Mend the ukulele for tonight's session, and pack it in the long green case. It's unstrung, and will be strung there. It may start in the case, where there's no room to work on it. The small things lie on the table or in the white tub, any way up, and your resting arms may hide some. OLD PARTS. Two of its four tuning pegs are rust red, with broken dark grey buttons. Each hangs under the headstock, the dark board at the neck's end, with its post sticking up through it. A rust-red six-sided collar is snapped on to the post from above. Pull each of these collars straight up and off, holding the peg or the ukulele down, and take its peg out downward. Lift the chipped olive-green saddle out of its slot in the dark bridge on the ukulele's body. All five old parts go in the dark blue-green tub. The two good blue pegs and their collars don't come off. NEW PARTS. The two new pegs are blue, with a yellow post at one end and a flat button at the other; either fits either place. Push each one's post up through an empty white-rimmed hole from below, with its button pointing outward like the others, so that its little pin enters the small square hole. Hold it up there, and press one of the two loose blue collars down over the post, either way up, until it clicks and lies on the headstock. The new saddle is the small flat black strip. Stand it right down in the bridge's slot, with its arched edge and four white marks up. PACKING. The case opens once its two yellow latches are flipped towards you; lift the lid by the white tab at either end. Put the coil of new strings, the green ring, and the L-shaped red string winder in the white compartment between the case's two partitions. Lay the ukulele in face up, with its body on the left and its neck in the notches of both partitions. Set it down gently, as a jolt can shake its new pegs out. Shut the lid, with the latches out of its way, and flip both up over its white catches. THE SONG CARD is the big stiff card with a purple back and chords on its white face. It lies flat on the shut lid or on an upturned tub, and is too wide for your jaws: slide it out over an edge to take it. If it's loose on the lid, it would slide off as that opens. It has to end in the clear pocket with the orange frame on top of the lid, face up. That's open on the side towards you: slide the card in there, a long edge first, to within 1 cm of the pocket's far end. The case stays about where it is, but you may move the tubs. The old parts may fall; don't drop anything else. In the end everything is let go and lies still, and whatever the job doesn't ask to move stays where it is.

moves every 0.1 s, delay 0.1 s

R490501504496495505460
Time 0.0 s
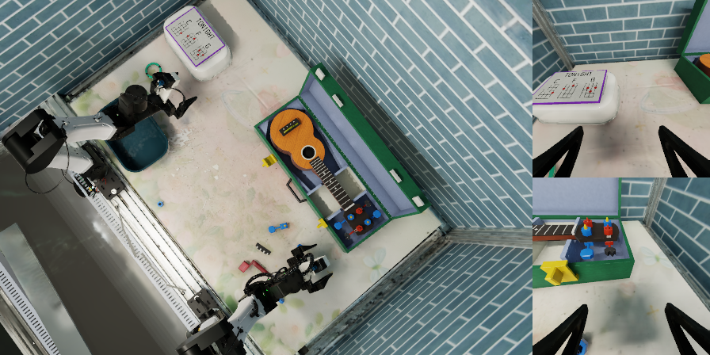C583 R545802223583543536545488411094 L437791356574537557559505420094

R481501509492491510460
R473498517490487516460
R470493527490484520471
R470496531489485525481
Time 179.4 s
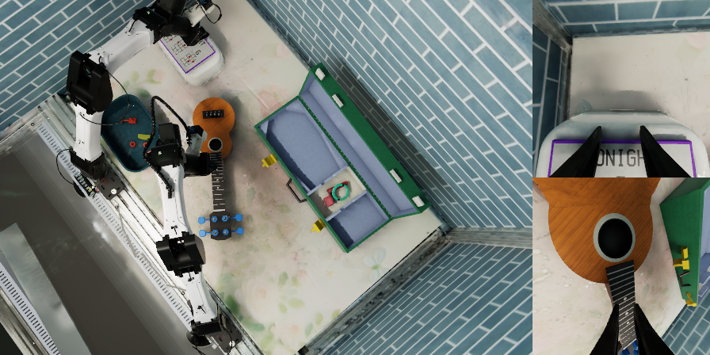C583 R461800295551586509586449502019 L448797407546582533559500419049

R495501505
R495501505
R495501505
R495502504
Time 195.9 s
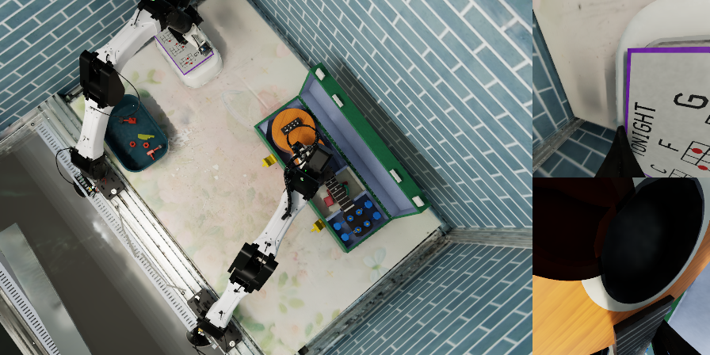C583 R548805293544586526568449553046 L444798405528594521425535444000

L501500499
hold
hold
hold
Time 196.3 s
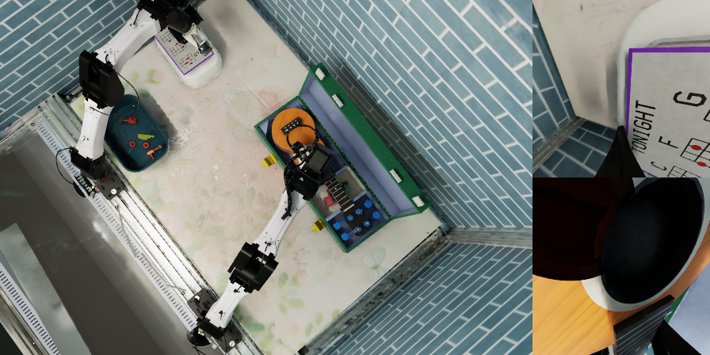C583 R548806294544586526568449553046 L444797405528594521425535444000

hold
hold
hold
hold
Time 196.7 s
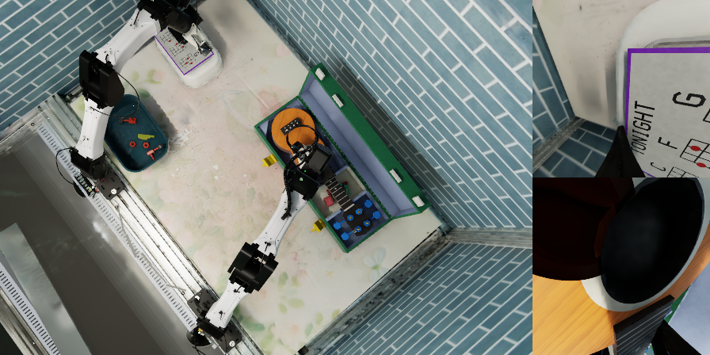C583 R548806294544586526567449553046 L444797405528594521425535444000

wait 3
R501501498 L501502501
R501502498 L501504502
R501504499 L501506502
R500505499 L501508502
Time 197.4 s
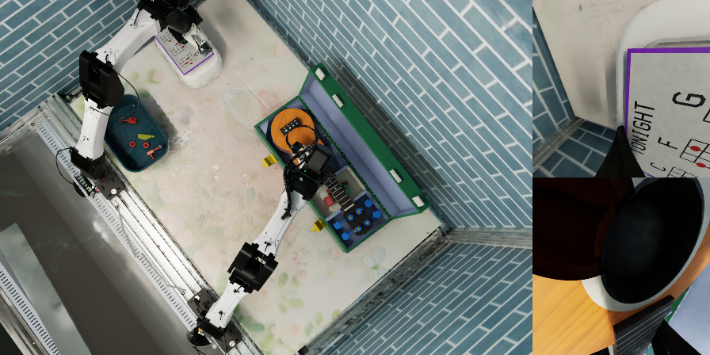C583 R548806294544586526567449554046 L444798405528594521425535444000

R500505499 L502507502
R500504499 L502506502
R501505499 L499505501
R501505499 L497505499
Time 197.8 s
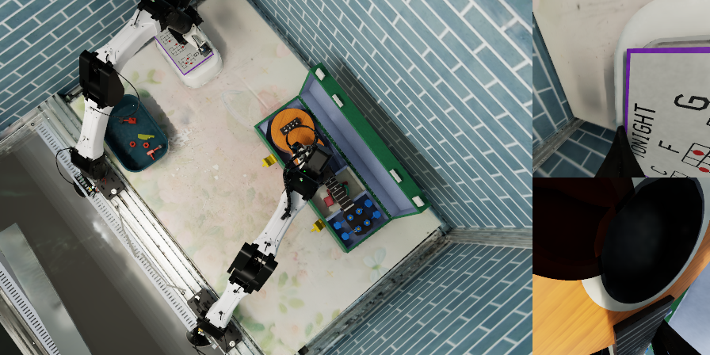C583 R548806294544586527567449554046 L444798405528594521425535444000

R501504499 L495504497
R500504499 L494504495
R500504499 L493504495
R500504499 L493504495
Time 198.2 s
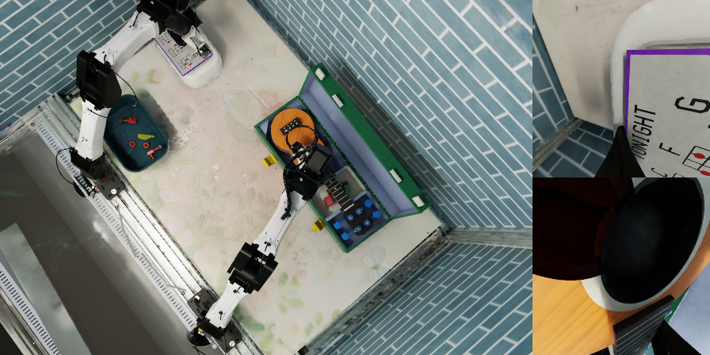C583 R548806294544586527567449554046 L443799404528593521425536445000

R500504499 L494504497
R500504499 L496504499
R500504499 L497504501
R501504499 L497503501
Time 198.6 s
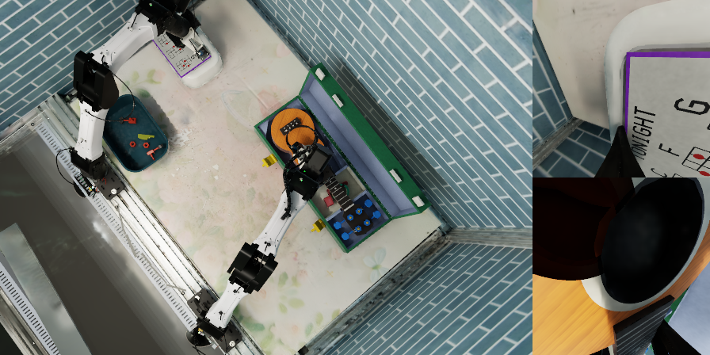C583 R548806294544586527567449554046 L442799402528593521425536445000

R501504499 L497504501
R500504499 L497504501
R500504499 L497504501
R500504499 L497503501
R500504499 L498503501
R500503499 L498503500
R500504499 L499503500
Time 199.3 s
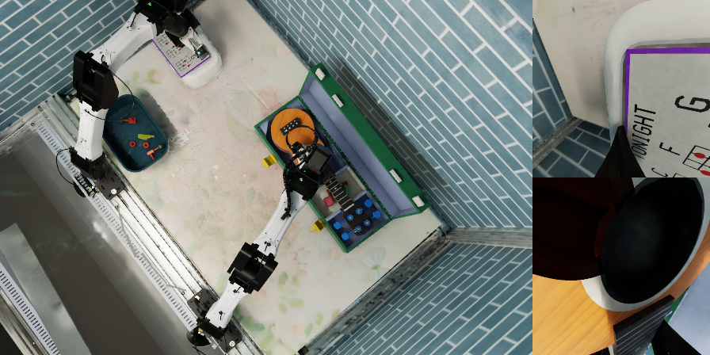C583 R548806294544586527567449554046 L442799403529593521425536445000

R500503499 L500503499
R500503499 L500503499
R501503499 L500503499
R501503499 L500503499
R500503499 L500503499
R500503500 L500503499
R500503500 L500503499
R500503499 L500503499
R500503499 L500503499
R500503499 L500503499
R500503500 L500503499
R500503500 L500503499
R500503499 L500503499
R500503499 L500503499
R500503499499500500516 L497503497
R500503500499500500516 L494503496
R500503499499500500514 L491503494
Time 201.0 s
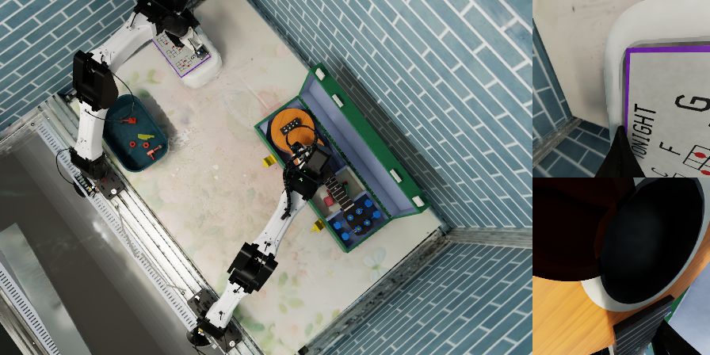C583 R549805294546585527566447553053 L442799403529593522425536445000

R496505498498499503500 L489504491
R495506498499498504500 L490504492
R495506498499498504500 L491503493497500502500
R491497496499498503500 L491503493496500502500
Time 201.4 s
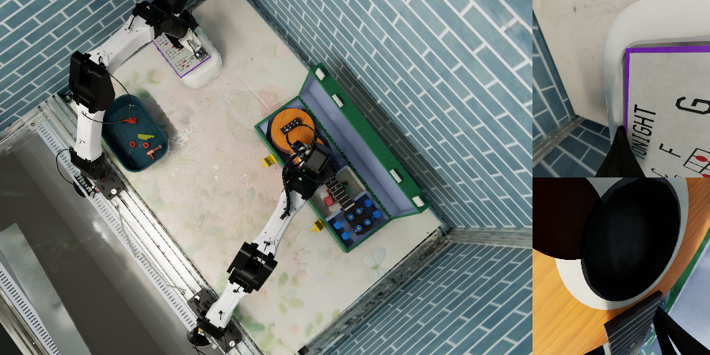C583 R549805295547584527566446552061 L442799403531592524425539446000

R487488493499498503500 L491503493496500502500
R483479491499498503500 L492496494496500502500
R482469490 L493488495496500502500
R480460489 L495480496496500502500
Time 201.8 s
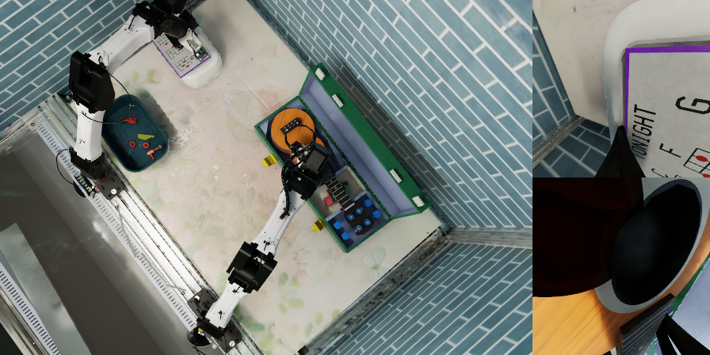C583 R547806294545585526567448553061 L441799402530593523425538446000

R481452489 L498474500
R489446489509505500500 L498470504506500494500
R496444489516510500500 L494472503511500489500
R508443488525517501500 L486469499517501482500
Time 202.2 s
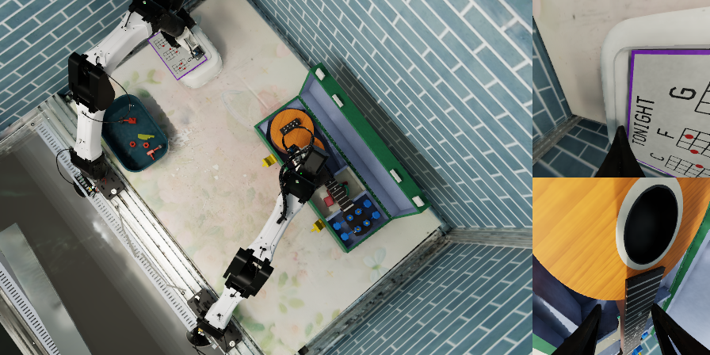C583 R545800289544587523569450553061 L438796399527594519424533444000

R519442490532521500500 L488451505526502474500
R531440491538525499500 L488445509532503470500
R537439490541526498500 L493439515537504467500
R540437492544526498500 L495438516540505467500
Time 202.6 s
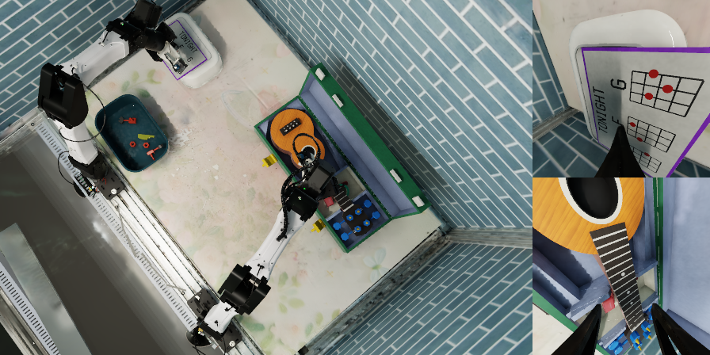C583 R550793281549582529579444526061 L426796391538588528430548447000

R539434497547525497500 L494439514540506468500
R540430500549523496500 L493442512540506470500
R540427500550522495500 L491444511539506471500
R540425500550520494500 L491448509537507473500
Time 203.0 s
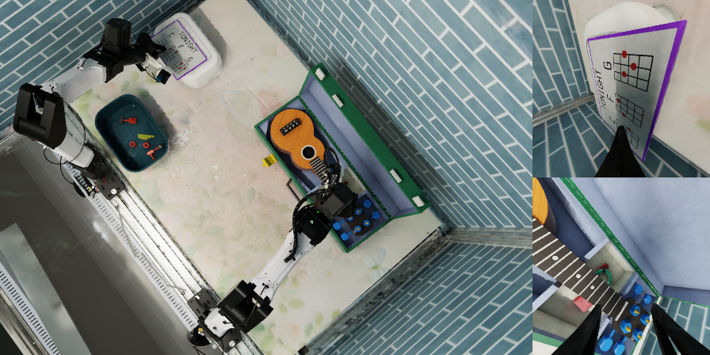C583 R563786272559572537580443483061 L417794388556569547444573461000

R541422499550519493500 L490450507535507475500
R541419498550516492500 L492455505531508478500
R540417497550514491500 L493459503527508480500
R537416496549512491500 L496466503521508483500
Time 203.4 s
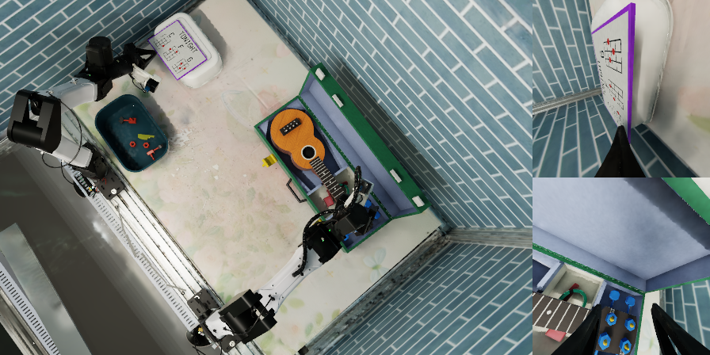C583 R577779265570556544571456445061 L409796386566549556457587474000

R534414496548510490500 L497476502515508484500
R529416498544507489500 L502490502507508487500
R525421499541504489500 L504500501502508488500
R518430501534501489500 L508501501501506490500
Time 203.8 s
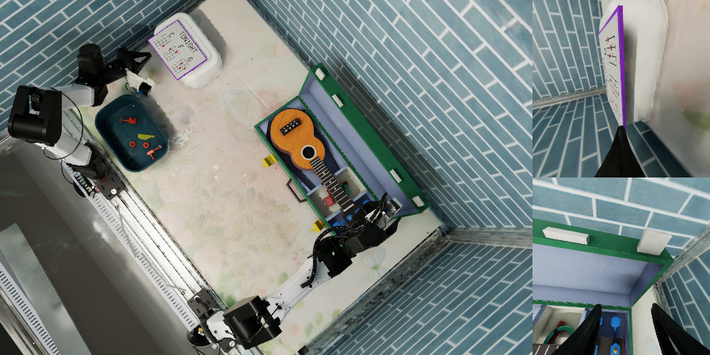C583 R589768259579538548558478422061 L405798384573540556466592480000

R514438503529500490500 L509501500501504491500
R506448507521498490500 L509492502504503492500
R502455510515496491500 L508484505506503493500
R499460511511496491500 L507479507508503494500
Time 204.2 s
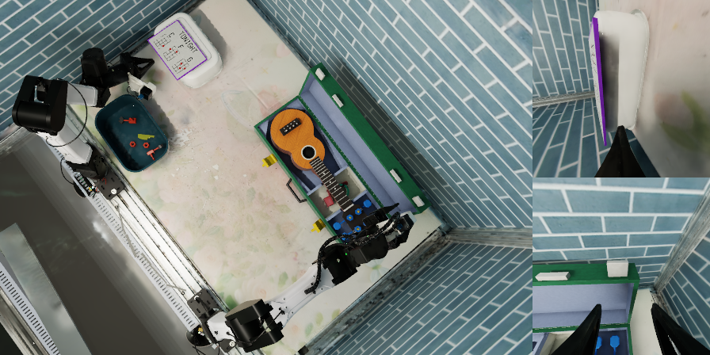C583 R594761257583527549553492415061 L406804383575540552469591474000

R499462510510496491500 L507479507508503495500
R499462510509496491500 L507480507507503495500
R499462509509496490500 L506481507507503495500
R499465508507496491500 L506483507507502496500
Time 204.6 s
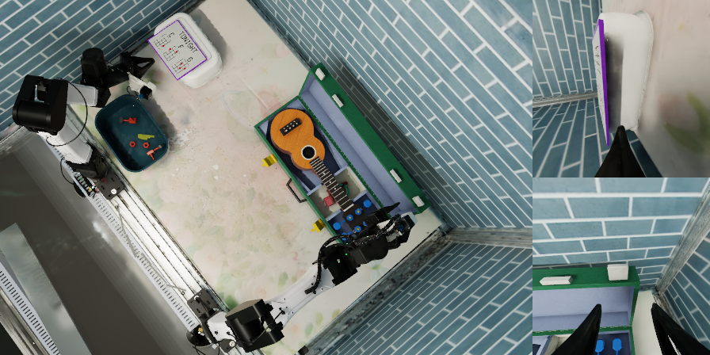C583 R594760257583525551553495416061 L406803383577538552471592475000

R499469506506497492500 L504486506506502497500
R499476504504498494500 L503490506504501499500
R498485502502499497500 L501493505
R498492500 L501497503
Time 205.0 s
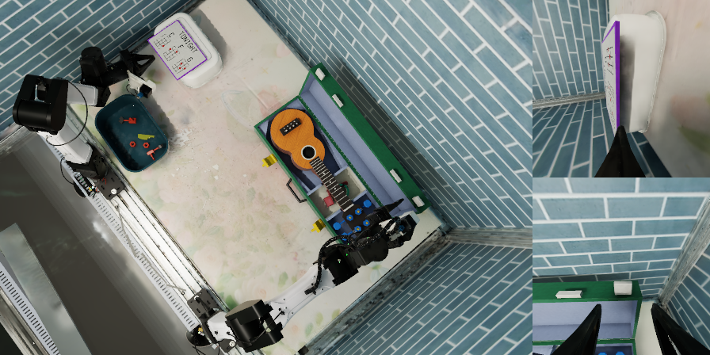C583 R595753260582517554555496417061 L407800384579533552473594480000

R498495499
R498496499
R498496499
R498496499
R498496499
R498497499
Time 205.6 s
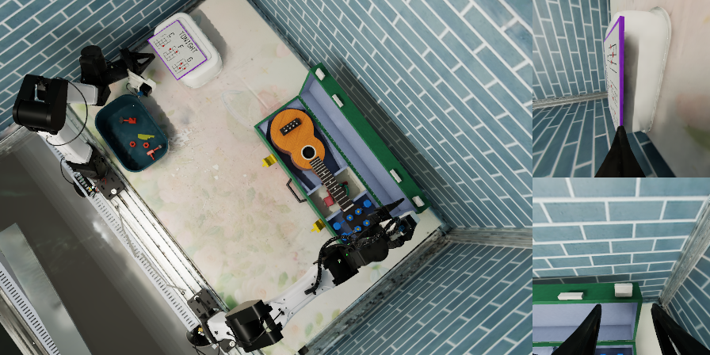C583 R595752260582516554556496417061 L407799385579533552473595481000

R498498500
hold
R500503500
R500504500
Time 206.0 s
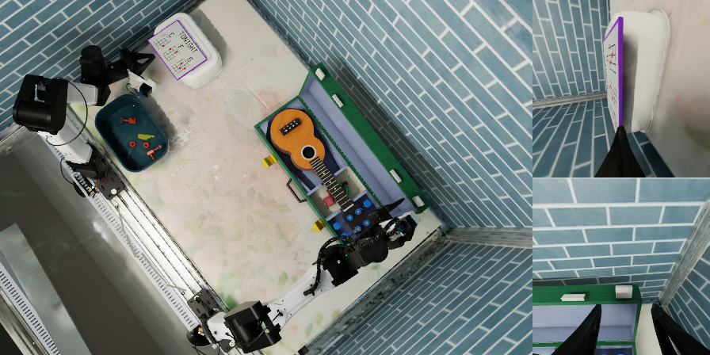C583 R594751260582515555556496417061 L407800384579533552473594480000

R500503500
R500502500
R500502500
hold
R506504504 L499498501501500500524
R512507509 L500498500501500499524
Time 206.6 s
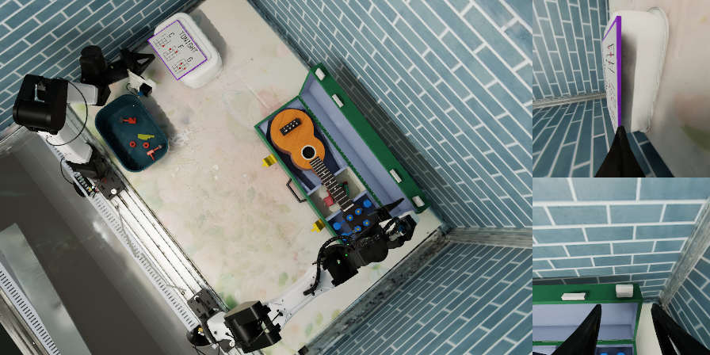C583 R594751260582516555556496417061 L407800385578534552473594480003

R517511514 L505500504501500499517
R521522517 L509502507
R517534513497501504500 L509502508
R516538511497501505500 L510505508
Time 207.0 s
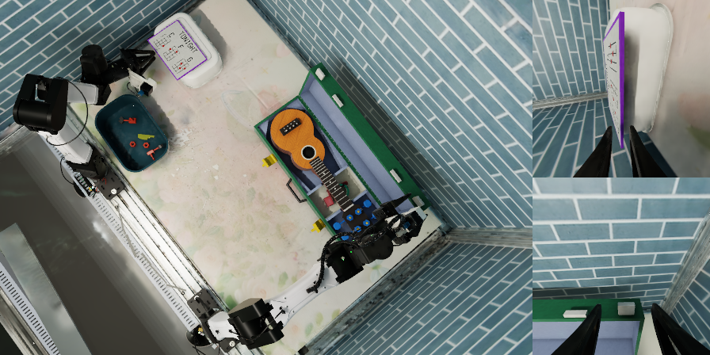C583 R598746263582511556556496417061 L408799386578533553473594482023

R515533509497501504500 L509506506
R516526509498501503500 L510506507
R514525507498501503500 L508506506
R510526505498501504500 L508506506
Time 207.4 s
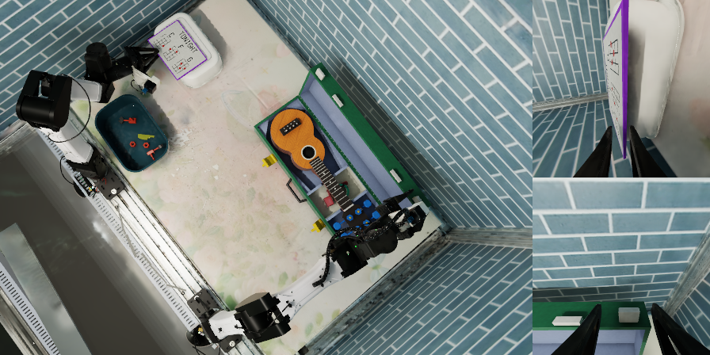C583 R601749266582512556557496418061 L411800388579533553472595483023

R508527503497501504500 L508505505
R507527503497501504500 L509505506
R507526503497501504500 L509505506
R507526503498501504500 L507506505
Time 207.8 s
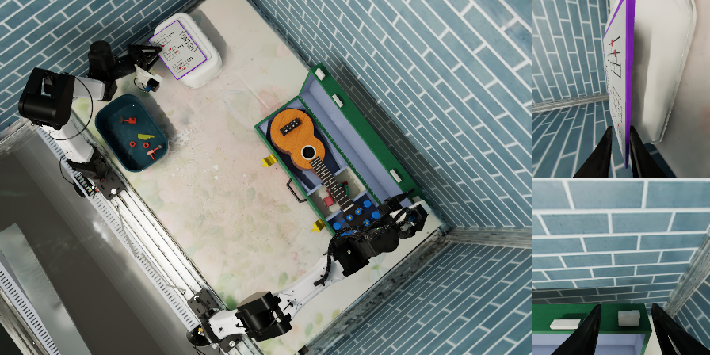C583 R601749266582512556557496418061 L413800389578533553472595483023

R507526502498501504500 L504506503
R506524501498501503500 L503505501
R504515500 L502505501
R501505499 L502505501
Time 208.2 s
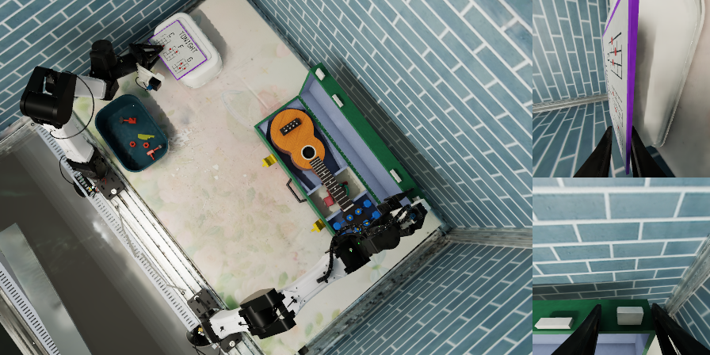C583 R603755267582516555556496418061 L414800390578533553472594482023

L502505501
L502504500
L502501500
hold
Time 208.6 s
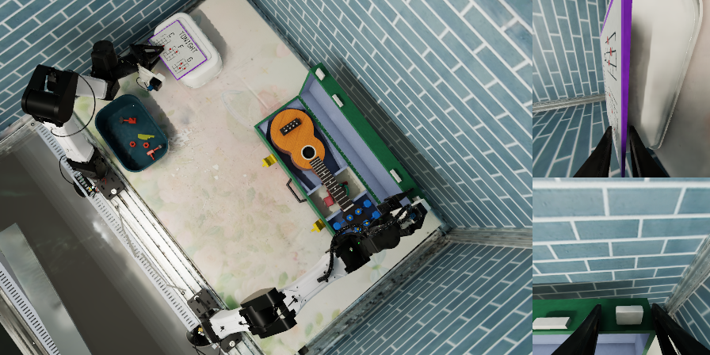C583 R603756267582516555556496417061 L414801390578533553473594481023

hold
hold
hold
hold
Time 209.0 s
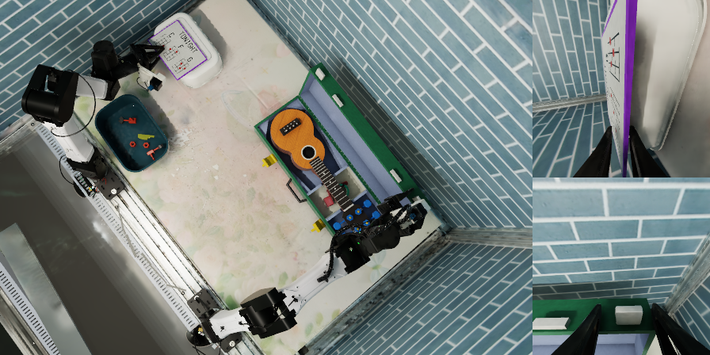C583 R603756267582515555556496417061 L414801390579532553474595481023

hold
hold
hold
R499501500499500501461
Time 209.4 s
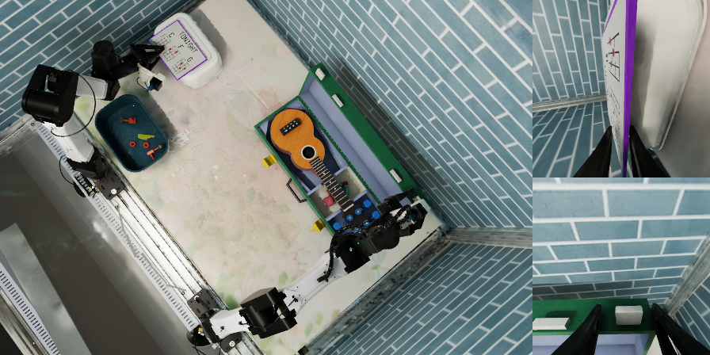C583 R603756267582515555556496417061 L414801390579532553474595481023

R500500500499500501461
R500501500499500501479
R499501501499499501494
R499501501499499501494
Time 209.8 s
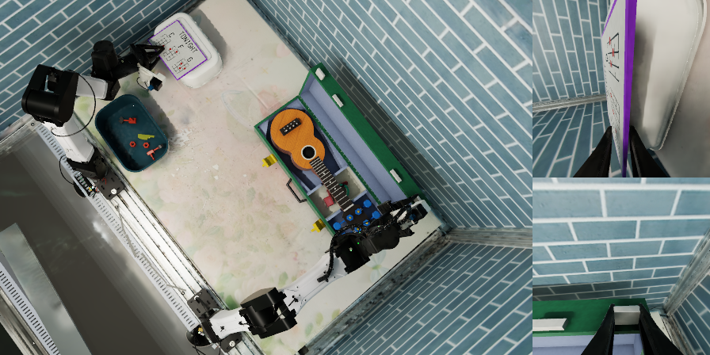C583 R603756266583515554555496416028 L414801390578532553474595481023

R499500501499499501494
R499500501499499501504
hold
R487502493496500505500
R476503484494500509500
R464508476491500514500
R456513471488499518500
R455519470487499519500
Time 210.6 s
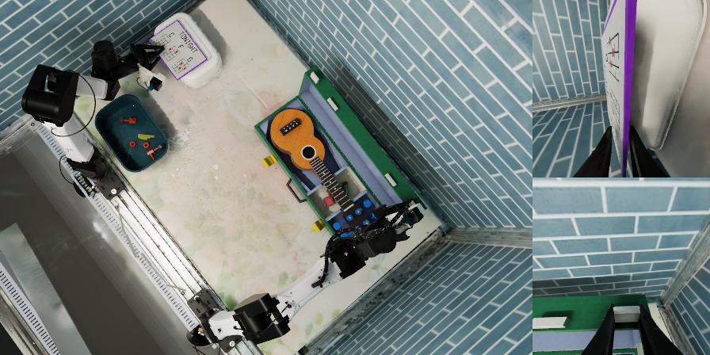C583 R598756262582522553555496417028 L414801390578532553474595481023

R455524471487499519500
R454530471487499520500
R454534471486499521500
R453539471487499520500
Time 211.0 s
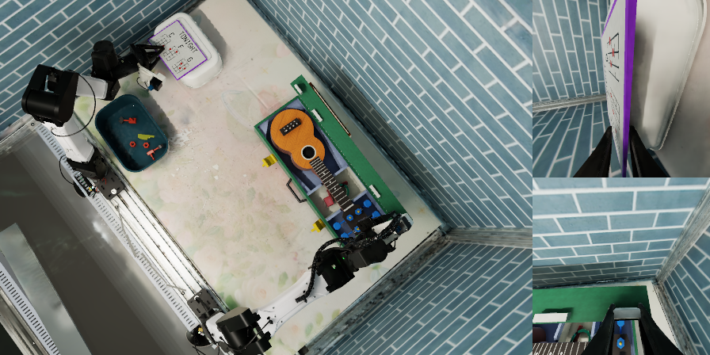C583 R586758254578538550555495417028 L414801390578532553474595481023

R452543470487499520500
R453546471488498519500
R455547473488498517500
R459546476489498515500
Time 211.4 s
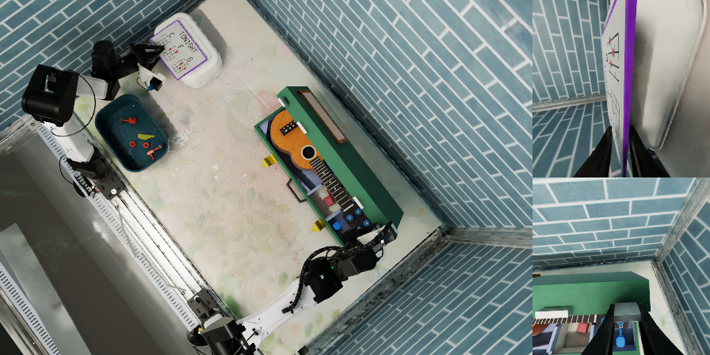C583 R576764246573551546555496417028 L414801390578532553474595481023

R460546477489498514500
R463546479490498513500
R464546480490497512500
R465547481491497512500
